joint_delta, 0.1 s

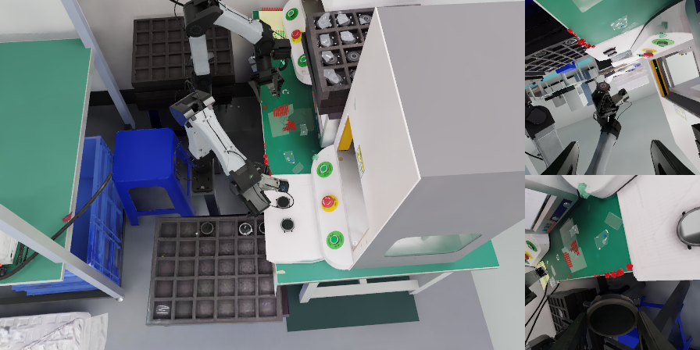R joints -55 89 61 -79 -40 -38, 206 -264 130, 41 55 -73, -23 -71 -66, 46. L joints 6 91 50 -56 74 -61, 251 21 150, 6 -96 -28, 93 -5 37, 66. Camera 152 -873 1353, 4 44 -90, 100 -8 0

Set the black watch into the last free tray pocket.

R438541533500545468493 L521500494492502506501
